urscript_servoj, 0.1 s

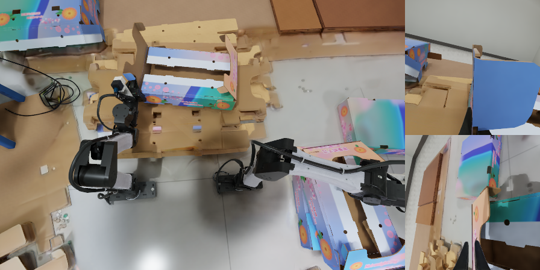R joints -111 90 90 -57 -47 8, -17 -618 299, 55 -62 -56, -73 -3 -68, 6. L joints -8 84 24 68 -2 -14, 406 178 245, 98 -11 15, -14 -96 25, 3. Camera -151 -29 1017, 36 -6 -93, -8 -100 3
servoj([-1.9447, 1.5640, 1.5683, -0.9864, -0.8238, 0.1439]) # right
rq_move(239) # right
servoj([-0.1410, 1.4715, 0.4206, 1.1943, -0.0262, -0.2456]) # left
rq_move(247) # left

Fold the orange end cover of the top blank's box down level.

servoj([-1.7609, 1.5150, 1.5501, -1.0235, -0.5090, 0.1133]) # right
rq_move(242) # right
rq_move(255) # left
